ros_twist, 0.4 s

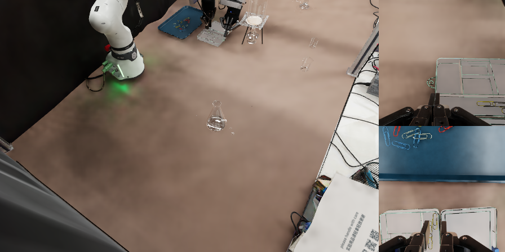R 178 -29 43, -1 1 -100, 5 100 1, 21. L 300 -40 28, 0 -64 -77, -100 1 0, 2. Camera 845 -1142 900, -36 44 -82, 83 55 -7

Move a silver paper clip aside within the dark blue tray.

right_twist: {linear: {x: -0.161, y: 0.001, z: 0.024}, angular: {x: 0.00, y: 0.00, z: -1.47}}
right_gripper: {position: 0.020}
left_twist: {linear: {x: 0.000, y: 0.000, z: 0.000}, angular: {x: 0.00, y: 0.00, z: 0.00}}
left_gripper: {position: 0.000}
